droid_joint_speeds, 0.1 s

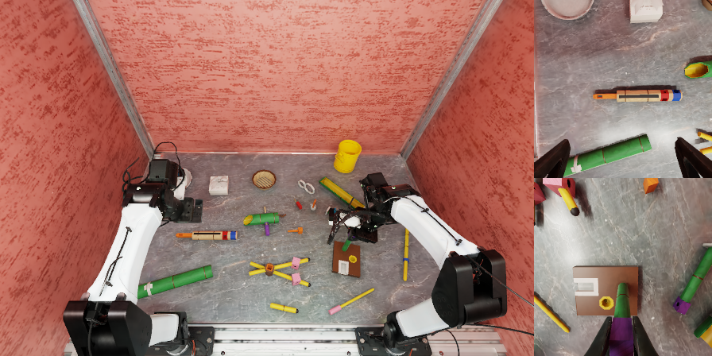R joints 10 87 68 -64 -15 -67, 274 -215 120, 6 25 -97, 98 -21 0, 16. L joints 0 76 74 -65 0 0, 298 305 205, 39 0 -92, 0 -100 0, 94. Camera -116 61 883, 63 -1 -77, 0 -100 1

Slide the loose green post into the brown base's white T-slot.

[0.04, 0.00, 0.30, -0.26, 0.00, 0.07, 1.00, 0.00, 0.00, 0.00, 0.00, 0.00, 0.00, 0.00]
